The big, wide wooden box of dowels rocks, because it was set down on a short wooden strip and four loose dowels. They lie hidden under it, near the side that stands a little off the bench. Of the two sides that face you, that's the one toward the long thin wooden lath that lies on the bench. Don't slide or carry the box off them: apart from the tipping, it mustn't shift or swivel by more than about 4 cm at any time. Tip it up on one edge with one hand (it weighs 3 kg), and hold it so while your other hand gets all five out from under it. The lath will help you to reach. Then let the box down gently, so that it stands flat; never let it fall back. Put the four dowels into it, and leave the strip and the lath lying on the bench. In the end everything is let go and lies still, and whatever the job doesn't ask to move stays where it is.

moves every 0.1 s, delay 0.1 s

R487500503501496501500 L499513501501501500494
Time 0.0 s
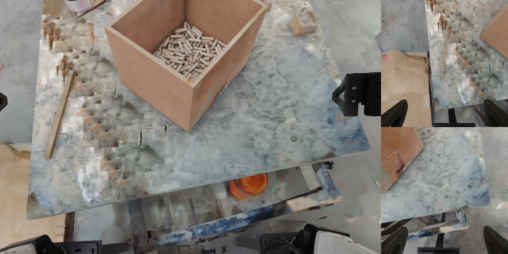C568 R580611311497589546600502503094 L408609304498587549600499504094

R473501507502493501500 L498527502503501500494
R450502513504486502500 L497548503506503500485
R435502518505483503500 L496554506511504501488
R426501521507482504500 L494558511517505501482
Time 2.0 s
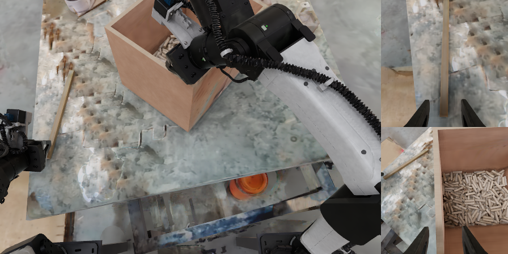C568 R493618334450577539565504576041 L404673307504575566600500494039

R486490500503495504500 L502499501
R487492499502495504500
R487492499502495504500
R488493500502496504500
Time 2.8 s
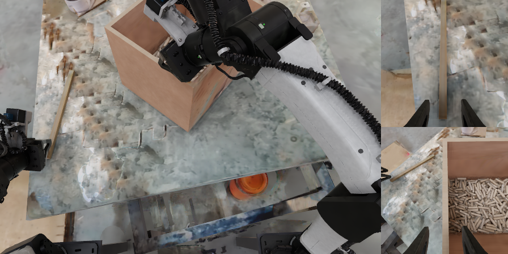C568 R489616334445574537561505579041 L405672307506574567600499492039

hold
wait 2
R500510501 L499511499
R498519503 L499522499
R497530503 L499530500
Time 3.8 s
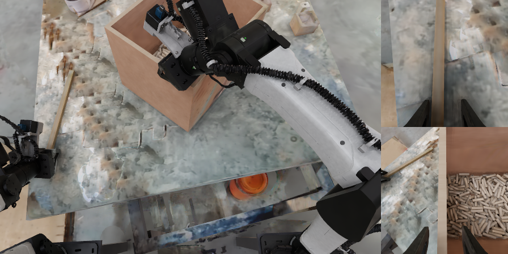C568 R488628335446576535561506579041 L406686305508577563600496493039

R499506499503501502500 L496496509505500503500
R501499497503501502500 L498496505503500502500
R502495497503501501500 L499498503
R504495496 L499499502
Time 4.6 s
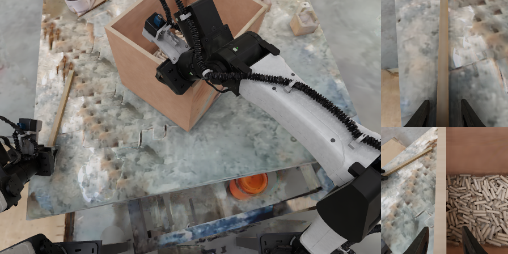C568 R486633336445575536560506580041 L405685307506574567600499493039

R505493497
R504495500
R503499501
R502502501
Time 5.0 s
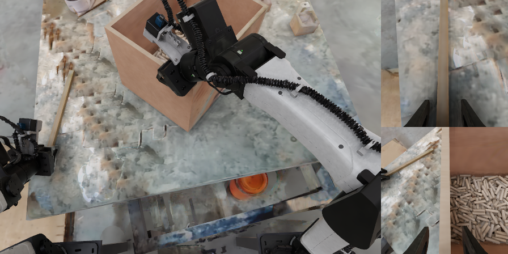C568 R487631335444574537560505580041 L405685307506574567600499493039

R501503501
R501502501
hold
hold
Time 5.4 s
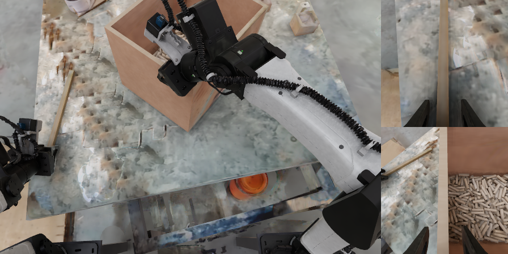C568 R488631335445574538561504579041 L405685307506574567600499493039

R500501500499500500460 L500500500500500500461
R500501500499500500460 L500500500500500500461
R500501500499500500484 L500500500500500500484
R501501501500500500491 L500500500500500500488
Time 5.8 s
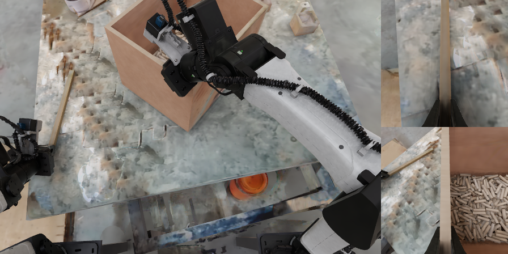C568 R487631335444574537560505580010 L405685307506574567600499493014

R501501501500500500491 L500500500500500500488
R501501501500500500491 L500500500500500500488
R501501501
hold
R501498502 L500487500
R502495503499500501491 L501475500
R503489505498500502491 L512465496500499500490
R505483507497500502491 L522459495501498500490
R507477511495500504491 L542471488499496499490
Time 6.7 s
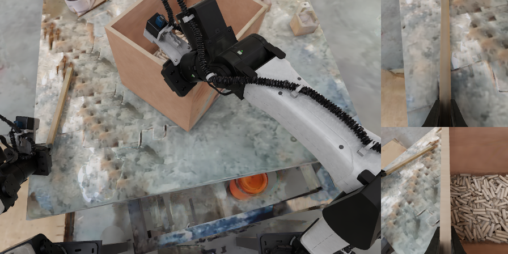C568 R487631335445575537560505580010 L406679307505573568600501492014

R510472514494500506491 L555486481497493497490
R511466518493500509491 L559498475495489497490
R511461523493502512491 L555506470494484497490
R512459526493503514491 L544507471494481498490
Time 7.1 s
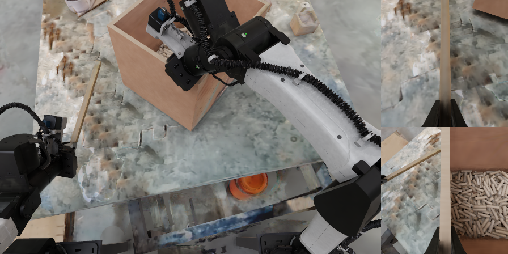C568 R490629336446579530558509581010 L429671304510572569599501484014

R512460526494503514491 L534503476497478499490
R512462526494503514491 L521499484499477499490
R511463526494504514491 L516495491501479499490
R510466524495504513491 L510490497503483499490
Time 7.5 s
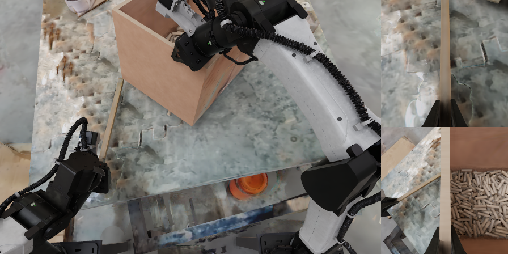C568 R493622341442578524557519580010 L445675294505576564600502491014

R509469523496504513491 L505487501505485498490
R507473519497504512491 L499487504504488499490
R506476517498504511491 L496489504503490499490
R504479515499504510491 L495490504503493500490
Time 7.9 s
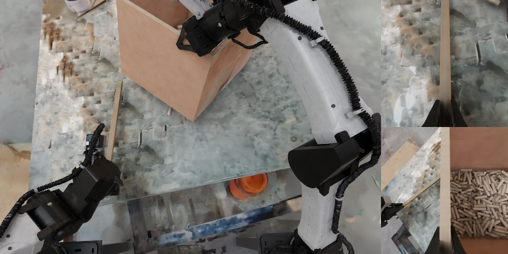C568 R496618344439577520557525578010 L449675293500576565600500499014

R503480513500504510491 L496490503503494500490
R502482512501504510491 L497491503503496501490
R502482512501504510491 L497491503502496501490
R502482512501504510491 L498492503502497501490
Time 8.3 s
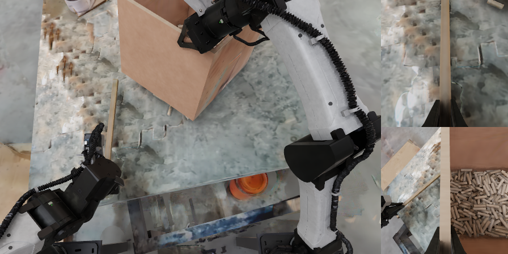C568 R496617345439577520557525578010 L448674294498575566600500502014

R502482512501504510491 L498494502
R501482512501504509491 L498498500
R501483511501504509491 L499499499
R500485509501503508491
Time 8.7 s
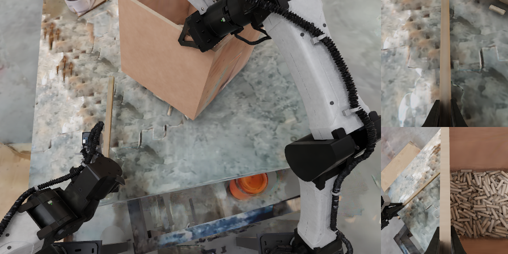C568 R497616346437575520557527577010 L448673294496574567600501505014

R497489506501502505491
R496491503501502503491 L501498501
R496493501 L501498501
R496494498 L501498501
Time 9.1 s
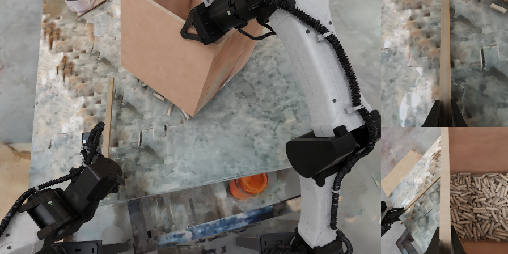C568 R497615348435572522558529576010 L447673294495574567600502505014

R496495497 L501499501
R496495497 L501499501
R496495497
R497495497
R497495497
R497496497
R497496497
R497496497
R497496497
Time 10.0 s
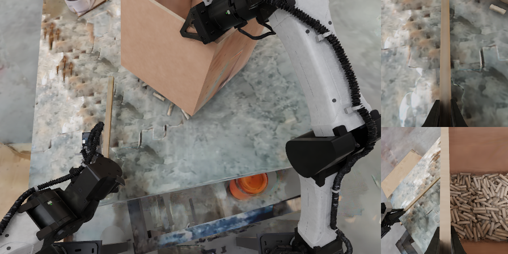C568 R497614349435572523559530575010 L448673294496574567600502505014

R498496497
R498496497
R499496497
R499496497
R499496497
R499496497
R499497497
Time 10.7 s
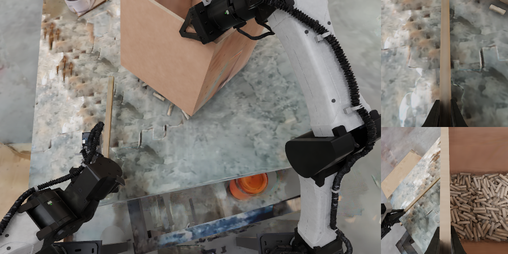C568 R497614349435572523559530575010 L448673294496574567600501505014

R500497497
R500497497
R500497497
R500497497
R500497498
R500497498
R500497498
R500497498
R500497498 L512501495500502500490
R500497498 L524501491500504500490
R500497498 L542502485500507500490
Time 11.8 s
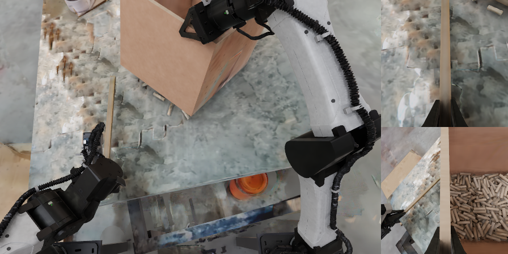C568 R497614349435572523559530575010 L450672293498574567600501502014

R500497498 L550503483500505501490
R500497498 L553504482501504501490
R500497498 L552504482501503501490
R500497498 L550504482502502501490
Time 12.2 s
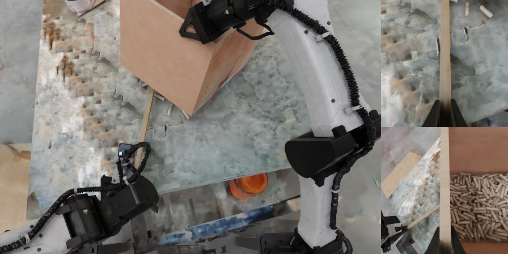C568 R497614349435572523559530575010 L470673287509575565599499487014

R500498498 L550504482502502502490
R500498498 L549506486502503503490
R499498498 L546508491502503503490
R499498498 L533513509502501504490
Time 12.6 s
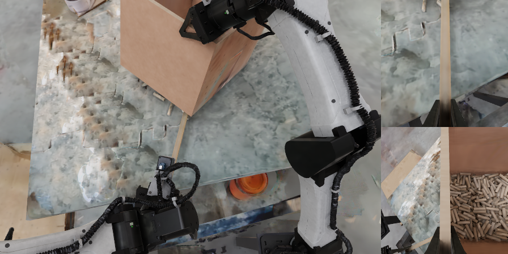C568 R497614349435572523559530575010 L491674280517575564597497477014

R500498499 L525517523503500504490
R500498499 L515519536502499504490
L510520544502499504490
R500498499 L507519542501500504490
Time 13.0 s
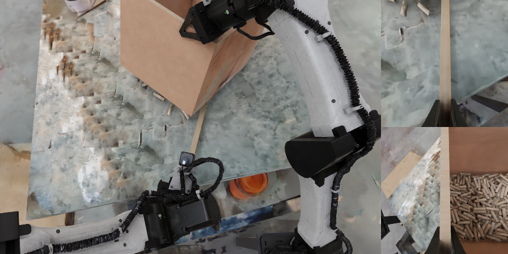C568 R497614349435572523559530575010 L500677286517574565597498477014

L508519535500502503490
R500498499 L507518523499503503490
R499498499 L505517515498503503490
R499498499 L502514507498502503490
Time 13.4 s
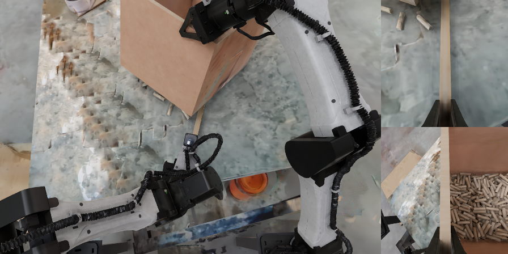C568 R497614349435572523559530575010 L502680297516574566597499478014

L500513503498501503490
L498512502498500503490
R499499502 L497512502498500504490
R499499502 L496512502498500504490
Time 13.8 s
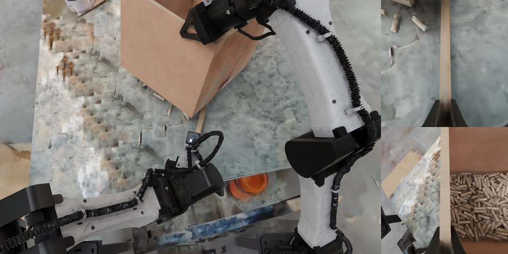C568 R497614348435573522559530575010 L504681298518574565597498476014

R499499502 L496512502498500504490
R499499502 L495511501499500503490
R498500502 L497507500
R498499502 L498502500
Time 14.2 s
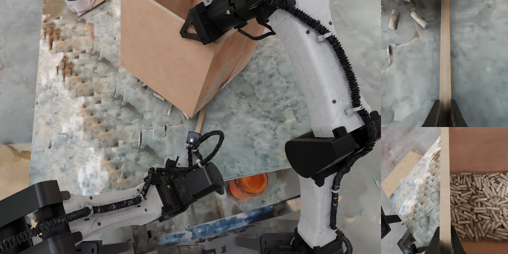C568 R497614348435573522559530575010 L503683298516575564597500476014

R499500502 L498501500
R499500502 L498502500
R499500502 L498502499
R498500502 L498502499
R499500502 L498502499
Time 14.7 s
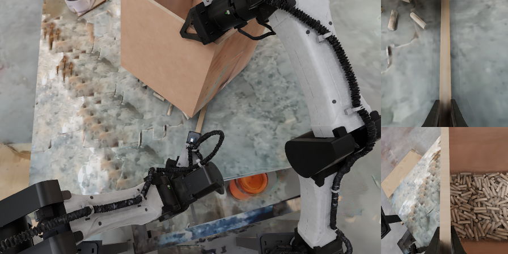C568 R497614348435573522559530575010 L503683299516575564597500476014

R499500502 L497502499
R499500502 L497502499
R499500501 L497502499
R499500501 L498502499
R499500502 L498502499
R499500502
R499500502
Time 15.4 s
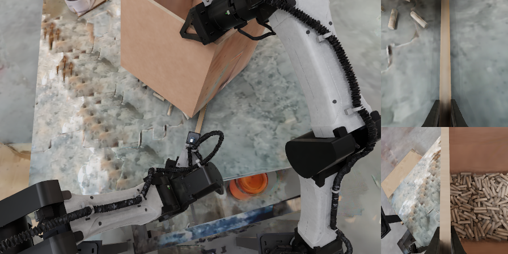C568 R497614348435573522559530575010 L503684298516575564597500476014

R499500501
hold
R499500502
R499499502
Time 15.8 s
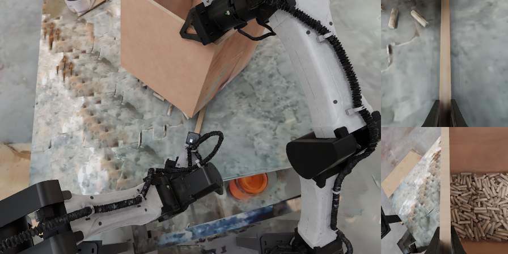C568 R497614348435572522559530575010 L503684298516575564597501476014

R499499502 L489500508500499500490
R499499502 L479500517499498500490
L468499526
R499499502 L464495529499498500490
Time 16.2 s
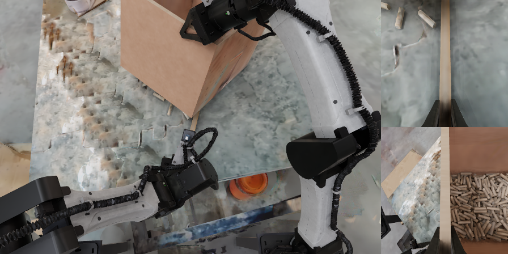C568 R497614348435572522559530575010 L498685302513575565598501478014

L462494527498499500490
L463494526
R499499502 L468494519498495499490
L472494514497490499490
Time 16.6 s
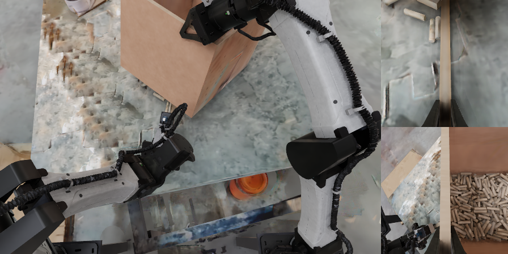C568 R497614348435572522559530575010 L485685313508575565599502485014

L479494506497485499490
L480494502496481499490
L478494500496476499490
L475494499496473500490
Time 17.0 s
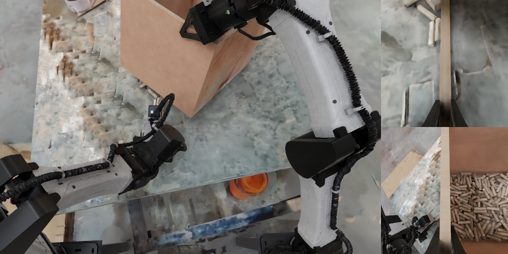C568 R497614348435572522559530575010 L479685316502577564600500497014

L472496496497472501490
L470497494497472502490
L465498488497472502490
L462498483497472502490
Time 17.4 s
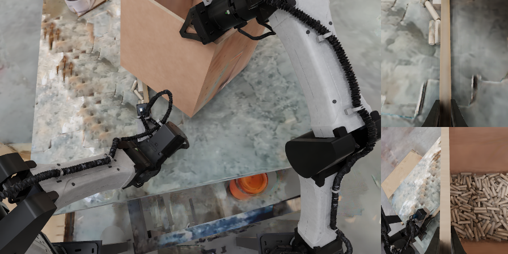C568 R497614348435572522559530575010 L474684315489578561598498520014

L458498478498472503490
L455496474498472503490
L454495472498473503490
L453494470498474502490
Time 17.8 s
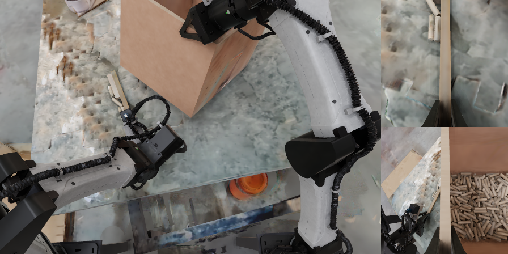C568 R497614348435572522559530575010 L466685311475579556590498543014

L458493472498478503490
L465493476497483503490
L475493482498488504490
L480492486498492504490
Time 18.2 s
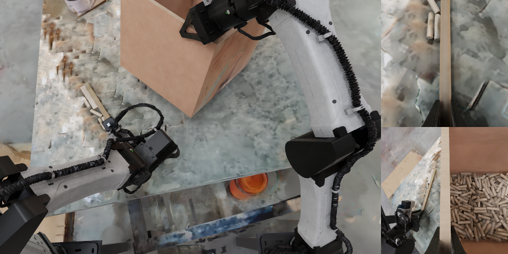C568 R497614348435572522559530575010 L458685306466580550581497559014

L483492488498495504490
L484492489497497504490
L495491497497497504490
L504490505497497504490
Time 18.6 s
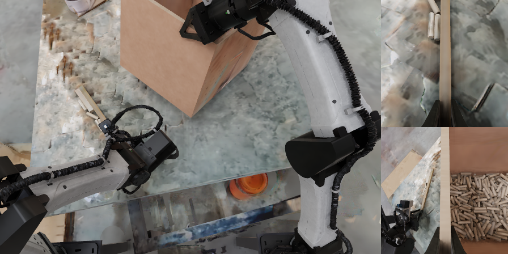C568 R497614348435572522559530575010 L456685305465580549579497561014

L516488514498498503490
L523490520499499503490
L516495513498499504490
L510497506497499505490
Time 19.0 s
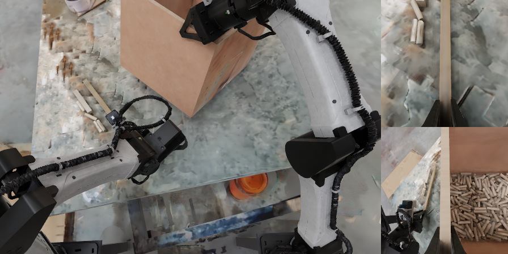C568 R497614348435572522559530575010 L462683311465580549578496563014

L503498500497500505490
L500498498497500505490
L498497497497500504490
L499497497498500504490
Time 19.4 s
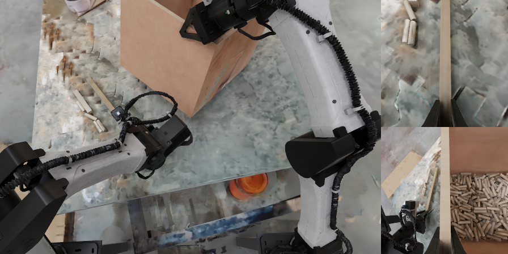C568 R497614348435572522559530575010 L464683312463580548577497563014

L500497497498500503490
L500498497498500503490
L499498498499500503490
L499499498
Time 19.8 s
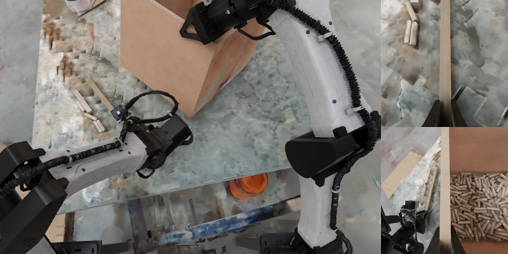C568 R497614348435572522559530575010 L464682312462580547577499564014

L499500498
hold
hold
hold
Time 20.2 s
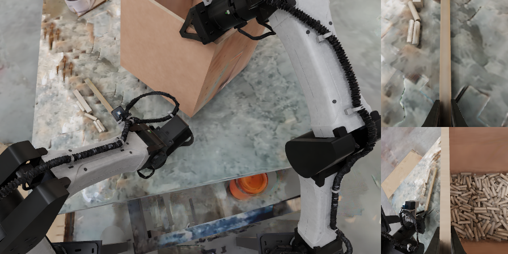C568 R497614348435572522559530575010 L463682312461580546577501564014

hold
hold
hold
hold
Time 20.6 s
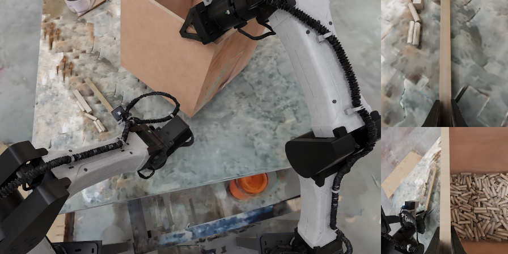C568 R497614348435572522559530575010 L463682312461579547577501564014

hold
R498502499 L501506501
R497504496502500499491 L501511501
R494508493504500498491 L501512501
R493512491505500497491 L501510501
R490515488506501496491 L501506501501500498517
